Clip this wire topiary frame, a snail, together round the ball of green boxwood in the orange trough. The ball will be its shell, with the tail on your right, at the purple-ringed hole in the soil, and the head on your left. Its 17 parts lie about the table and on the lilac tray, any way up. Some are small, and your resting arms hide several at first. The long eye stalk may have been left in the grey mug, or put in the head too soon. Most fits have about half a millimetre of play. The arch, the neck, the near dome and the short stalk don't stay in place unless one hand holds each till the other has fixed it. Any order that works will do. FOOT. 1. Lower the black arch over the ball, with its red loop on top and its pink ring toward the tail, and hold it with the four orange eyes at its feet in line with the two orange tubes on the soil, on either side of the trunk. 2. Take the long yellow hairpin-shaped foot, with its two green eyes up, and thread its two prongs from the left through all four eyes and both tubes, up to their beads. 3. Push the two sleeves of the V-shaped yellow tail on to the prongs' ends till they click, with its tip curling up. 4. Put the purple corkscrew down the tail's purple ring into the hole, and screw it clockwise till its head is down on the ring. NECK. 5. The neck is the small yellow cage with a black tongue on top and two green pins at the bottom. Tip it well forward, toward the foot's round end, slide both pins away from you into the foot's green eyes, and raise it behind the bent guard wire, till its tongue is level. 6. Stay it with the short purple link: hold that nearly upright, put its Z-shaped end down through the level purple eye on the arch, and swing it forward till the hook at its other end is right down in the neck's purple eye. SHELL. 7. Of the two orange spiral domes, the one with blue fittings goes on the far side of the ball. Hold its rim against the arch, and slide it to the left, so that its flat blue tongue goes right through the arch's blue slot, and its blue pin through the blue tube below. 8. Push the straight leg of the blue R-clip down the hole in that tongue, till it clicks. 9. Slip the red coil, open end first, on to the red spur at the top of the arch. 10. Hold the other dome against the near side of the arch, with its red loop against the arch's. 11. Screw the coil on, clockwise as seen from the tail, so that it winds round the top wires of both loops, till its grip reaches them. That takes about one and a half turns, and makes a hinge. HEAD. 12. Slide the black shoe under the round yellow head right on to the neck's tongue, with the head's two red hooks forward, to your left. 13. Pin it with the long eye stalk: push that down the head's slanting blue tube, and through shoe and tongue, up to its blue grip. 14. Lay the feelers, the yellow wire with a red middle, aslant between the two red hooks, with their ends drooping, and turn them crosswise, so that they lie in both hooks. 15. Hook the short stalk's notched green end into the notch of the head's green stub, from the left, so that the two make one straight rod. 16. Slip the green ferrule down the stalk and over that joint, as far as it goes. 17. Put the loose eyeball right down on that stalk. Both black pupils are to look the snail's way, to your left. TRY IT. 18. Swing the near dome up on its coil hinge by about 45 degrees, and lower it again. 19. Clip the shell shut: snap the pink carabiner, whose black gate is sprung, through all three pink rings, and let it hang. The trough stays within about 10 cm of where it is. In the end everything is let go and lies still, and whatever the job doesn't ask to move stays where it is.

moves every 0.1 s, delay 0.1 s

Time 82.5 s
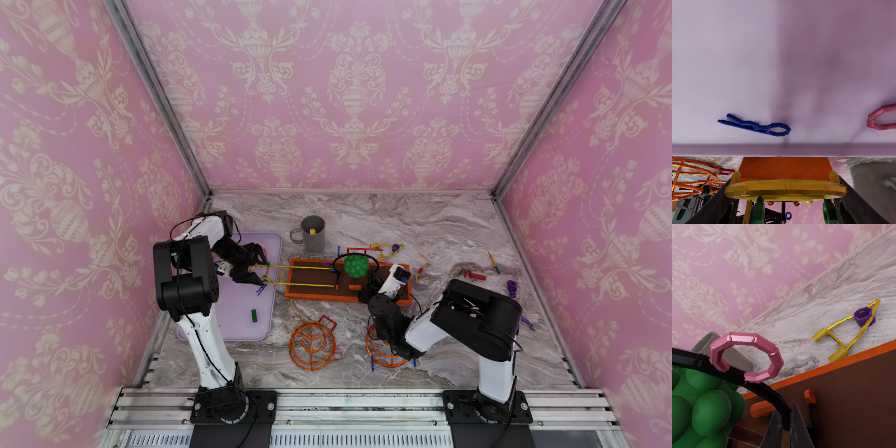C551 R528698369491520597582557496006 L445708373551586496506501600066

R499496501 L500498502
R499496501
R498496501
R499496501
R499497501
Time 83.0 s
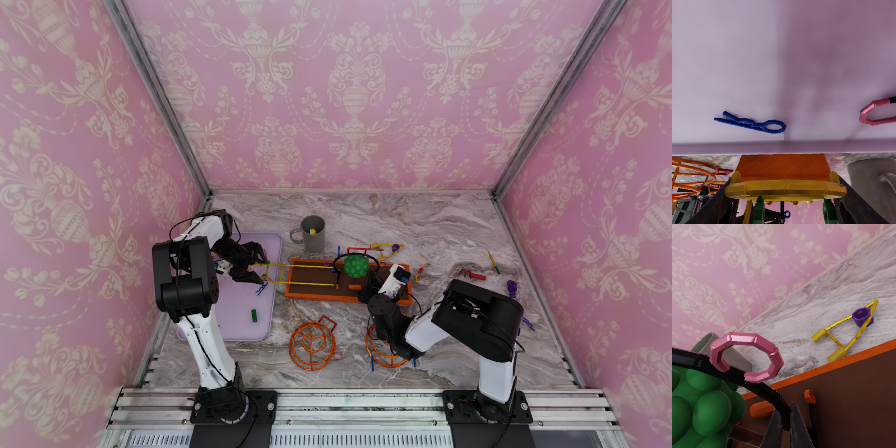C551 R528697369491521597582557495006 L445708374551586498506499600066

R499498500
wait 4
L502502500
L505504500500501499490
L505503500
L504502501
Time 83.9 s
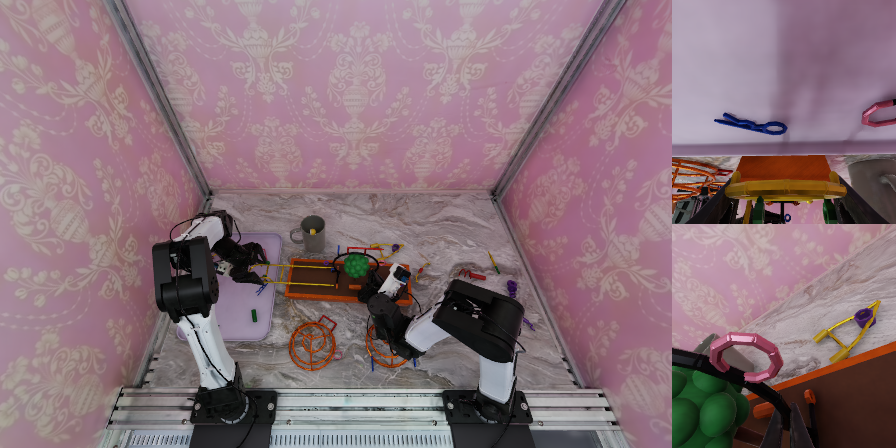C551 R528697369491520598582558496006 L445708374551586498505499600066

L503502501
L502502500
L502502500
L502502500
L501501500
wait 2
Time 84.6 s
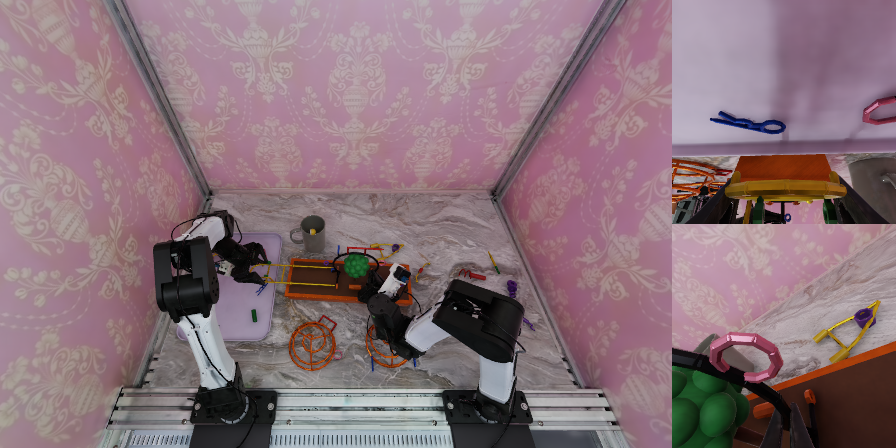C551 R528697369491520598582558496006 L446708374551586498506499600066

hold
L501501499
L503501498
L504501498
L506501498
L506500499
L507499500
L506499500
L503498500
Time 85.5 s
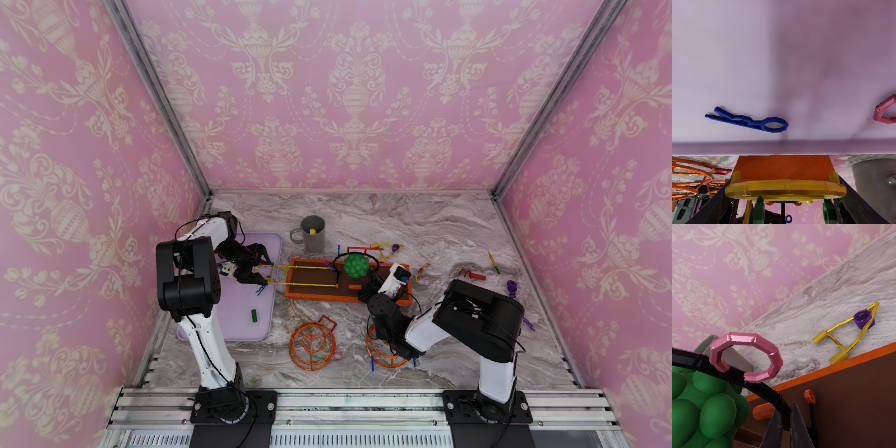C551 R528697369492520598582557495006 L448709374552585497506500600065

L501498499
L500498498
L500498499
L500498499
L500498499
L500498499
L500498499
hold
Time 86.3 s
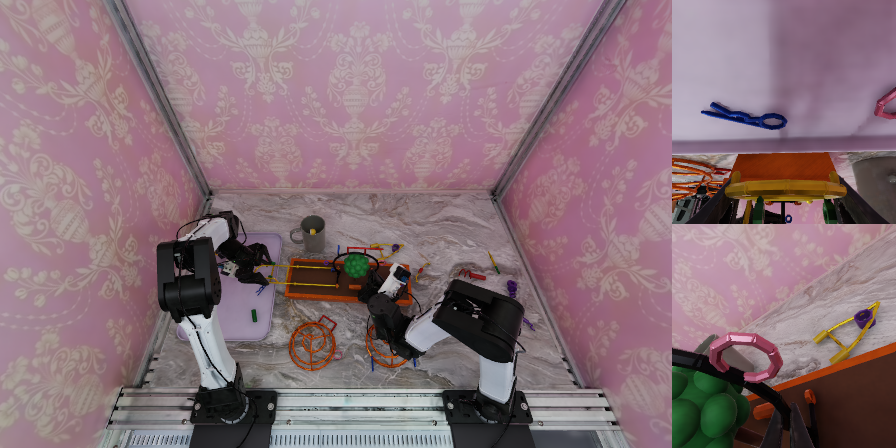C551 R528697369491520598582557496006 L449709374552585498506499600065

L498500499
L498501499
L498501499
L503500499
L508499499
L511499500
L510499501
L510500500
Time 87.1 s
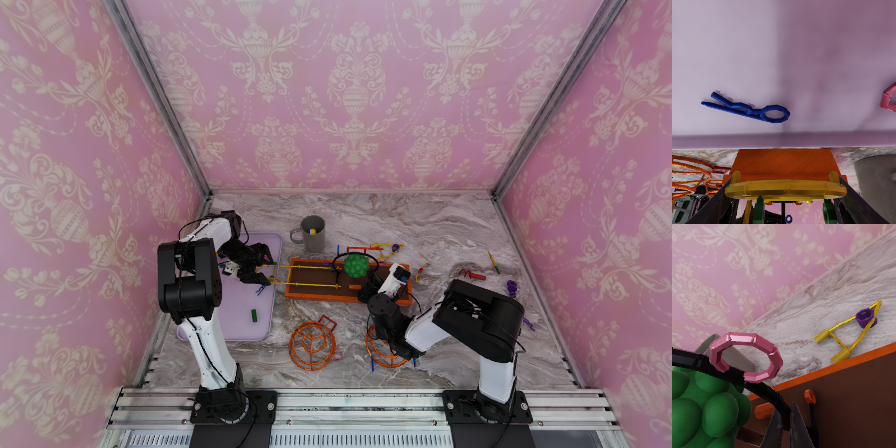C551 R527697369491520598581558496006 L451708373551586497506499600065

L509500500
L510500500
L512500500
L512500500
L508500501
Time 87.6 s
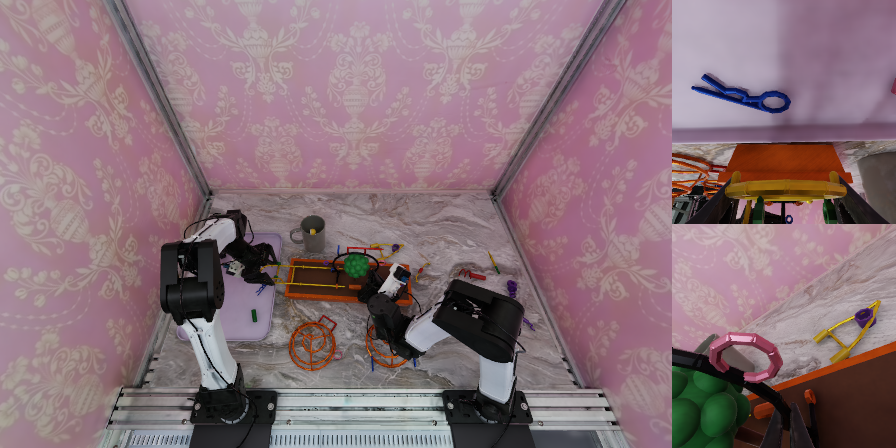C551 R528697369491520598582558496006 L454708373550586497506500600065

L506500501
L504500501
L504500501
L504500501
L504500501
L503500501
L503500501
hold
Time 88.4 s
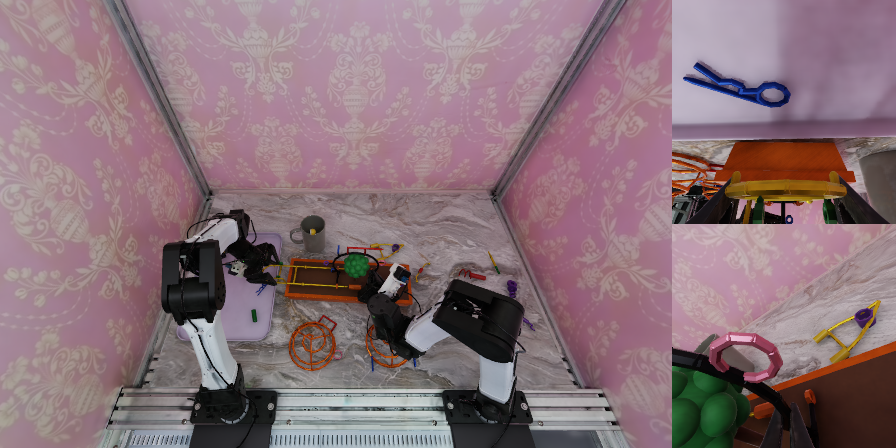C551 R528697369491520598582558496006 L455708373550586497506500600065

hold
hold
hold
hold
hold
R501501501
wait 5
L501501500500500501490
L502501500
L503501499
L504501499
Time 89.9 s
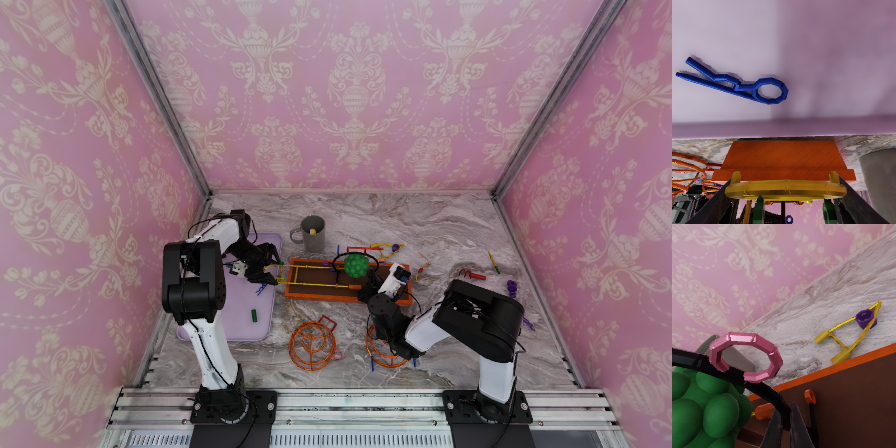C551 R527697369491520598582558496006 L456708373551586498506499600065

L504500499
L505500499
L505499499
L505499498
L503499499
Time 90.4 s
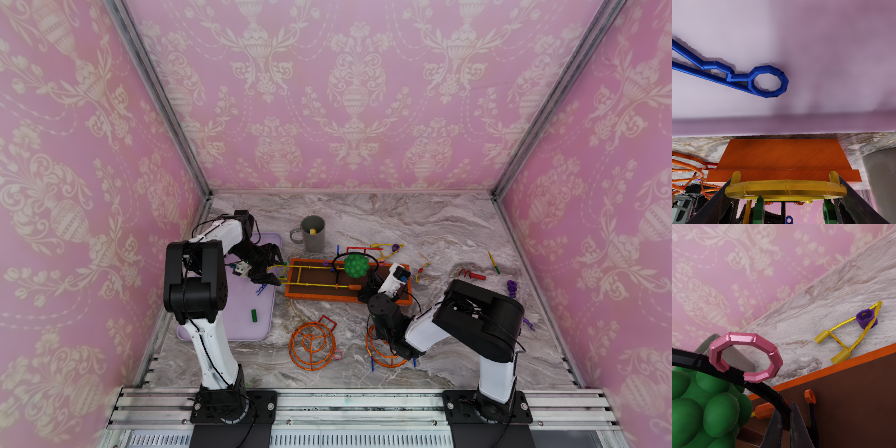C551 R527697369491520598582557496006 L458708373552585497506499600065

L501498499
L499498499
L499498499
L499498499
L498498499
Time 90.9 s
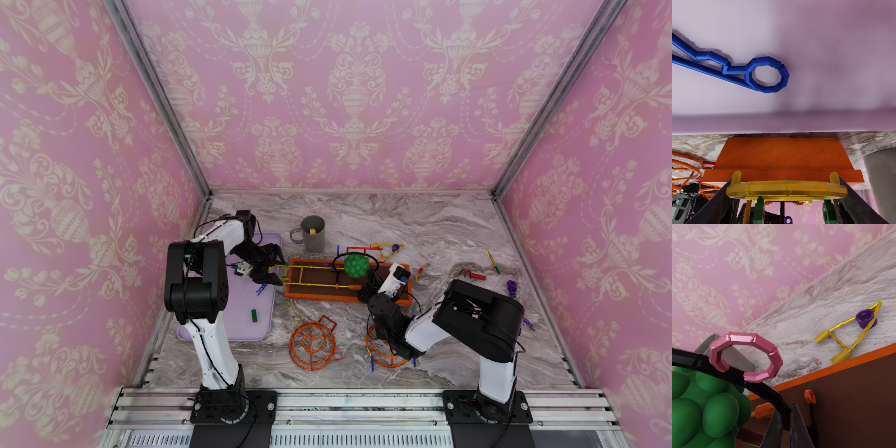C551 R527697369491520598582557496006 L459709373552585497506500600065

L498498499
L498498499
L498499499
L498500499
L498501499
L498501499
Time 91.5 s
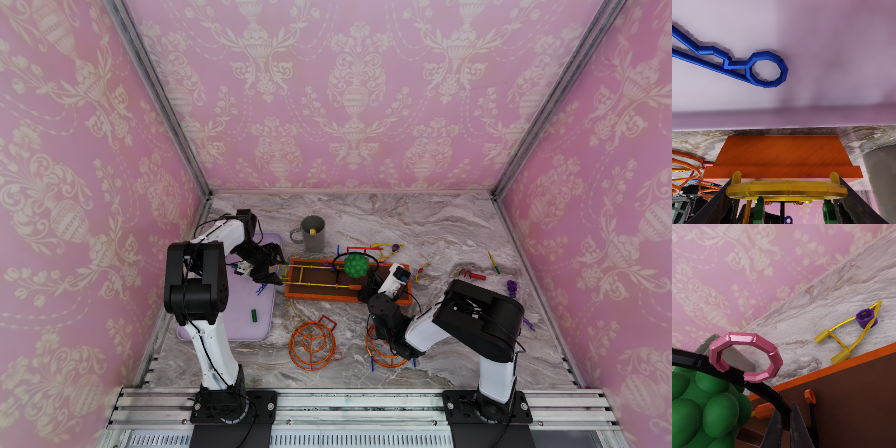C551 R527697369491520598581558496006 L459708373551586498506499600065

L498501499
L506500498499501501508
L514499498
L514500498
L516500498500500500500
L516500498
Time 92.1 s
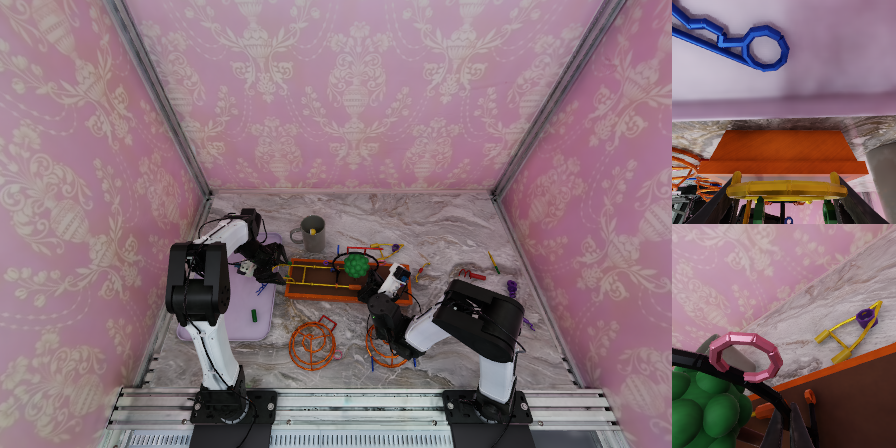C551 R527697369491520598581558496006 L462707373550587498506499600065

L516500498
L513500499
L511501499
L512500499
L513500500
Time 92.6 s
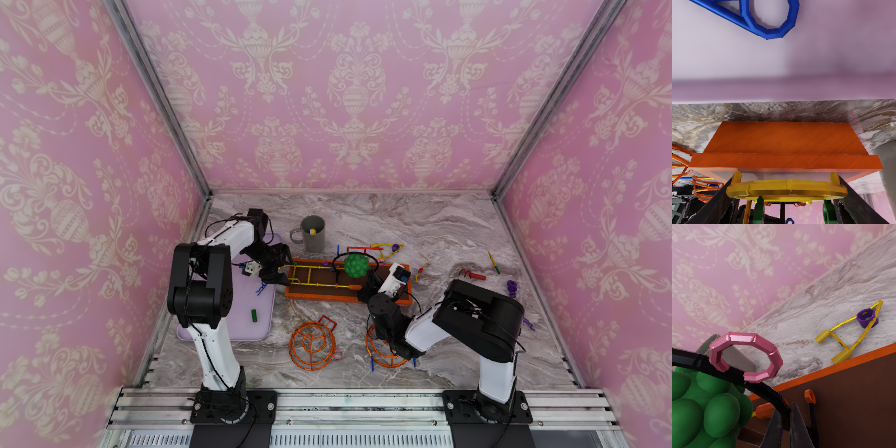C551 R527697369490520598581558496006 L466707372549587498505500600065

L514500500
L513499500
L511499500
L508499500
L506500500
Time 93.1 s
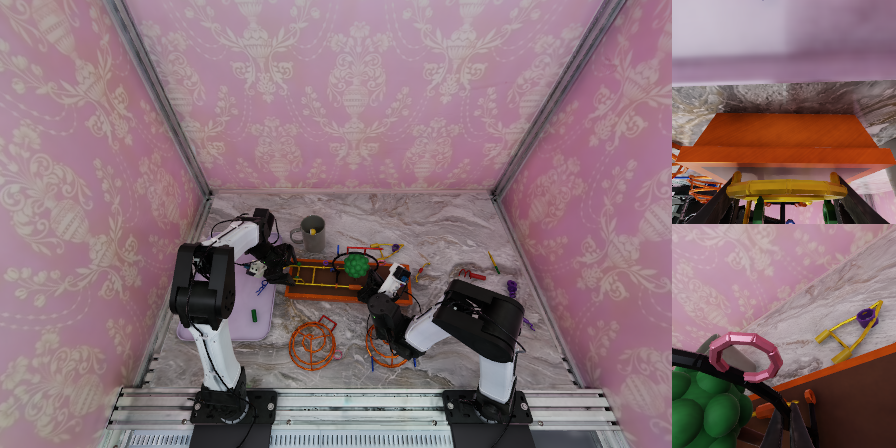C551 R527697369490520598581558496006 L469707372549587498505500600065

L505500500
L505499500
L505500500
L505499500
L504499500
L503499500
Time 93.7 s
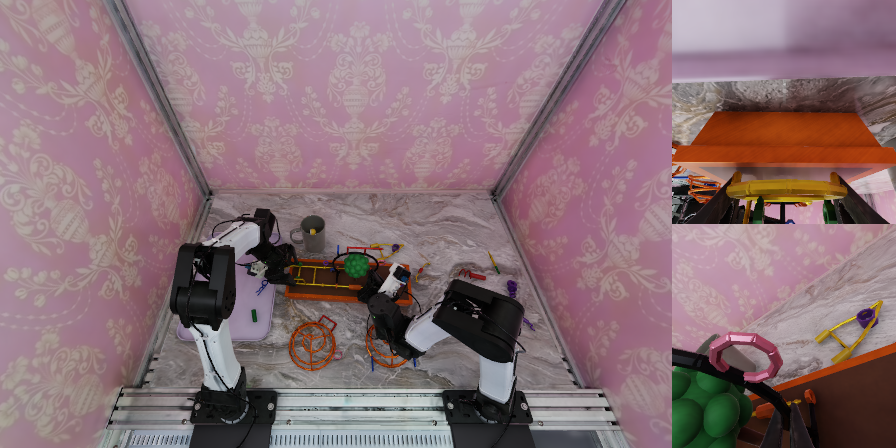C551 R527697369490520598581558496006 L470707372549587498505500600065

L503499500
L503499500
L503499500
L502499500
L502499500
L502499500
L502499500
L502499500
L502499500
L507499500
L512500499
L515500499
L515500499
L511500499
L511500499
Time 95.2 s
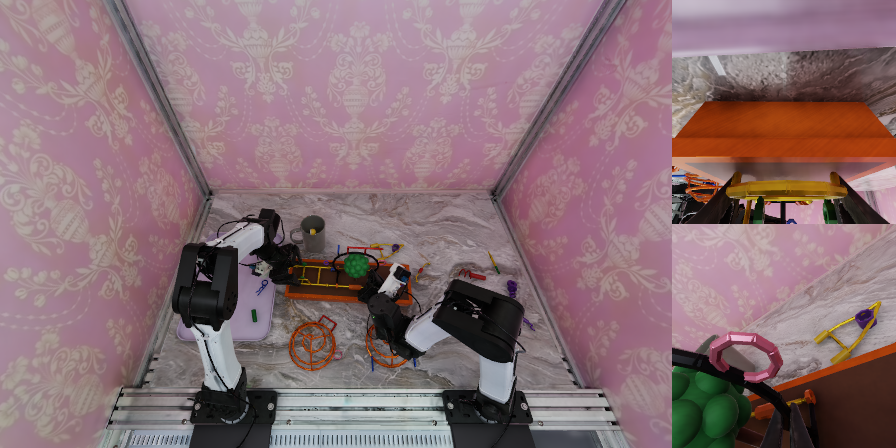C551 R528697369491520598581558496006 L473707372550586498506499600065

L513500498
L514500498
R498500500 L511500498
R498500500 L505500499
hold
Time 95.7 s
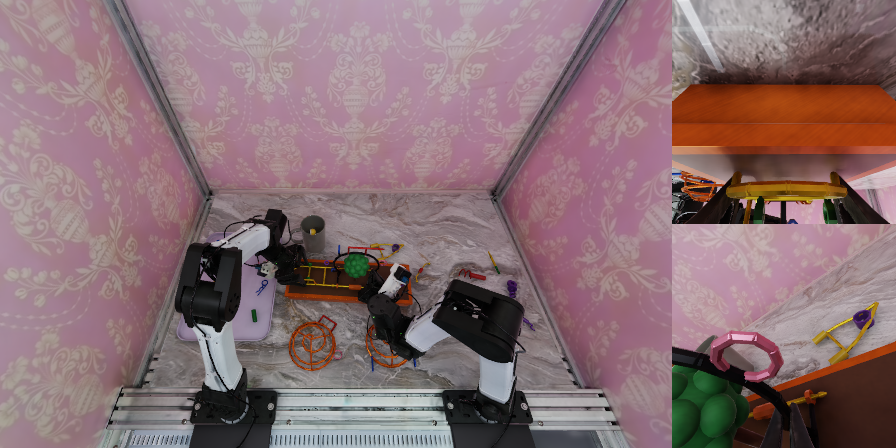C551 R528697369492520598582558495006 L478707372551586498506499600065

hold
L498500499
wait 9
R499500500500500501515
R499500500500500501515
R500499500500501501512
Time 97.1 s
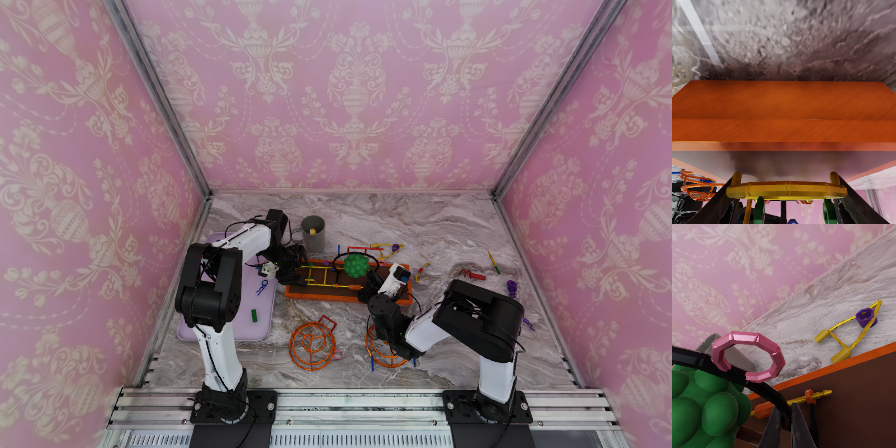C551 R527697369490520597581558497014 L478707371551586498506499600065

R503498501
R504498501501503500500
R504498501501503500500
R505496488
R505494476
R511490461499501499500
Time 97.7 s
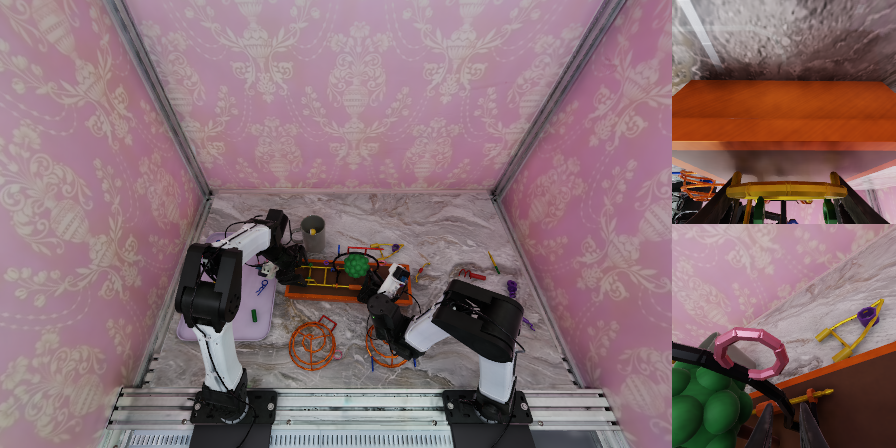C551 R527697368490520597582557497020 L478707371551586498506499600065

R517483454498501498500
R527480455497502497500
R533485457496502495500
R541497460495502491500
R546506462494501488500
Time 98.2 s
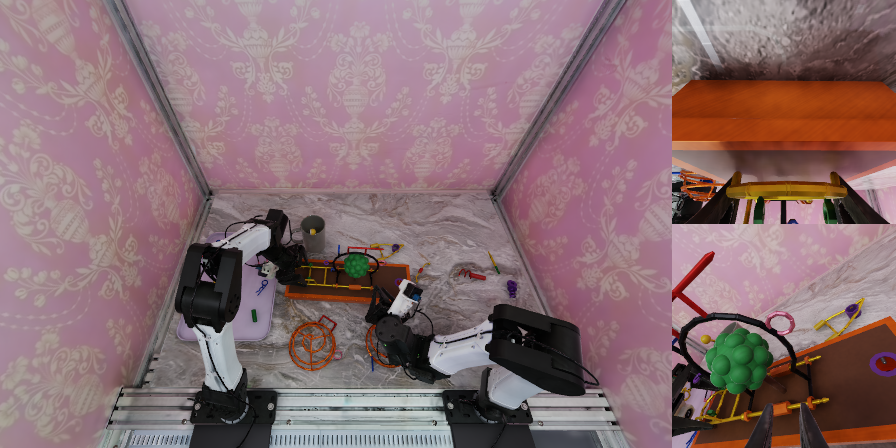C551 R530689352486521597582557499020 L478707371551586498506499600065

R542519485488499479500
R536528506482496471500
R526536526475491467505
R515539532470484467505
R509535531467478474500
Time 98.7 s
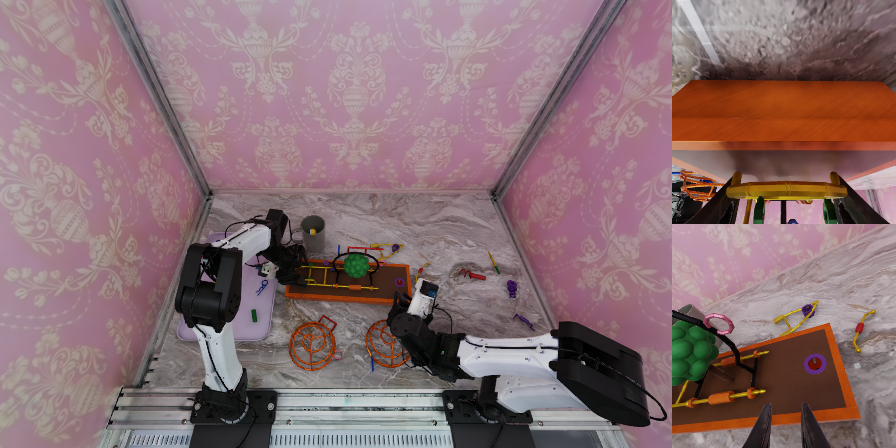C551 R546693351494540591593535491023 L478707371551586498506499600065

R508535527466473479500
R511531521467470487500
R512525517469469494500
R506516521474469501500
R499509526477470506500
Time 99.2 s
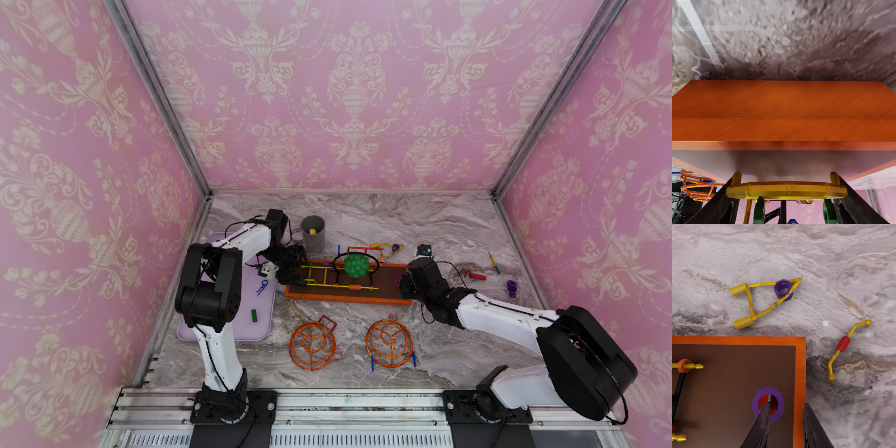C551 R556702368489573567599515500024 L478707371551586498506499600065

R481507534483475507500
R468507539487480506500
R459512539491484505505
R460515540492488505505
R468516532494491504500
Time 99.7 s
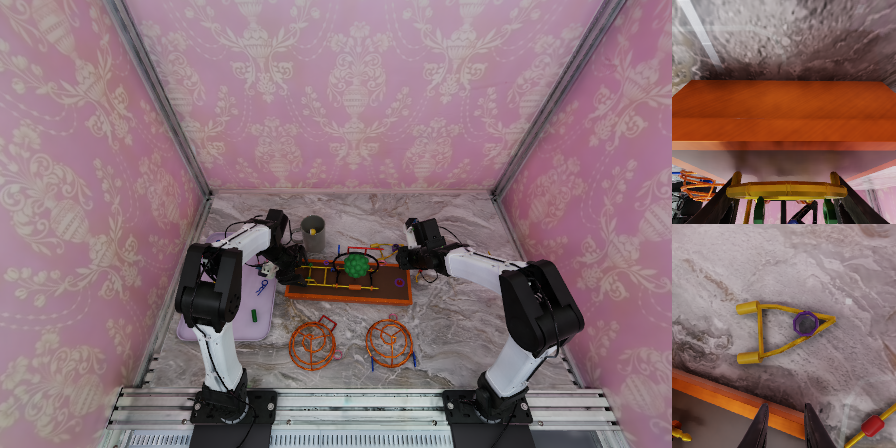C551 R551706387473583549596521516027 L478707371551586498506499600065

R474515526495493503500
R484509511496495502500
R490503502497496502500
R493500495498497502500
R494499495499497502500
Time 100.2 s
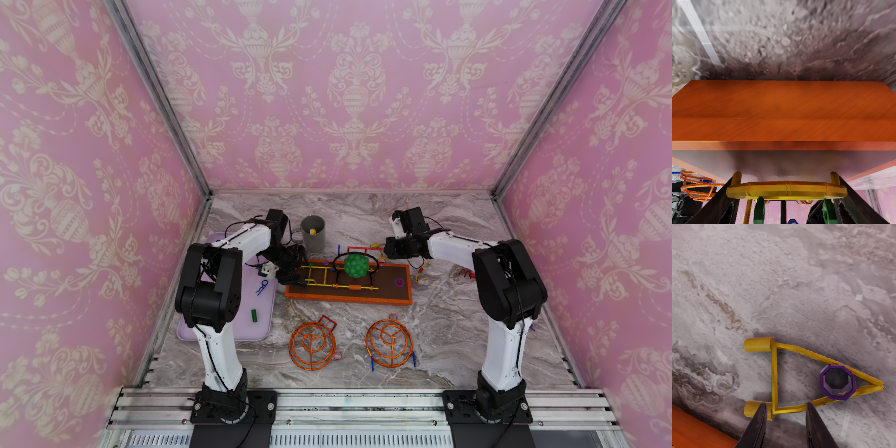C551 R544711397470584544595524520028 L478707371551586498506499600065

R494498496499498502500
R494498497
R495498497
R497498498
R499498500
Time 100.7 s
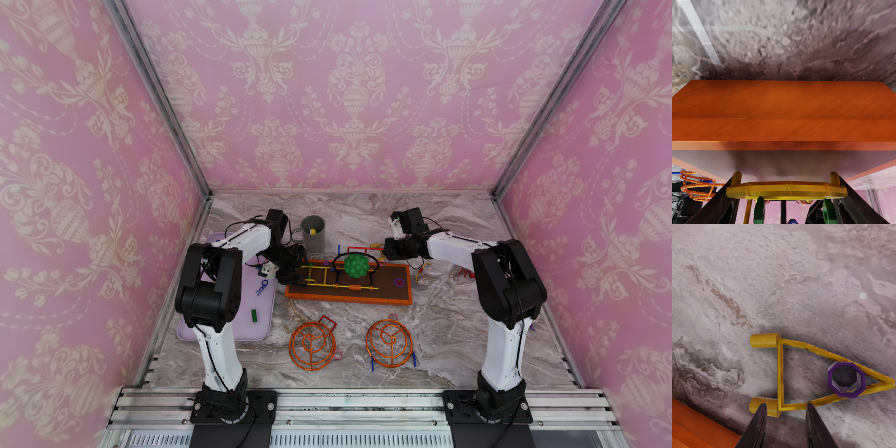C551 R543711396468585543594525521028 L478707371551586498506499600065

R500498500
hold
R500498501
R500498501
R500498501
R500498501
R500498501
R500498501
R500498501
R497504505501500500491
R494509509501500500491
R492513511501500500495
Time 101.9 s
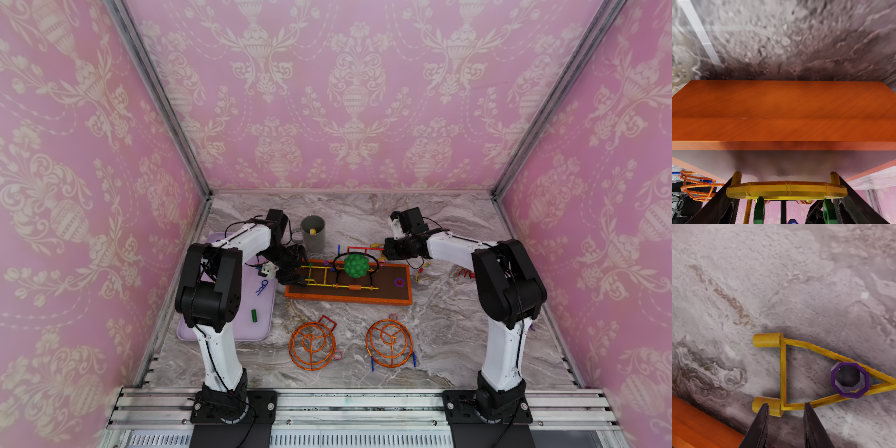C551 R542711396467584543594526521023 L478707371551586498506499600065

R493518511
R495521508
R496518507
R496516508
R496515508
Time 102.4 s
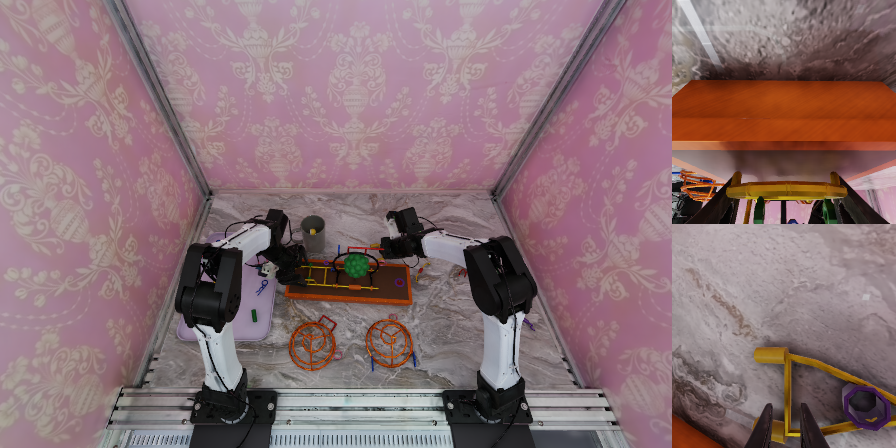C551 R540714399467584542594526522020 L478707371551586498506499600065

R496515508
R498515506
R499513505
R500511504
R500510503
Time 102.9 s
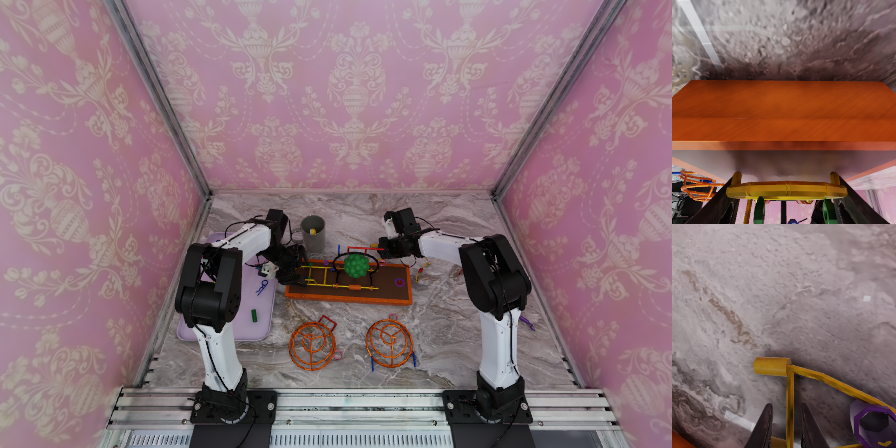C551 R539716400466584543594526523020 L478707371551586498506499600065

R500510503
R500510502
R501509502
R501505501
hold
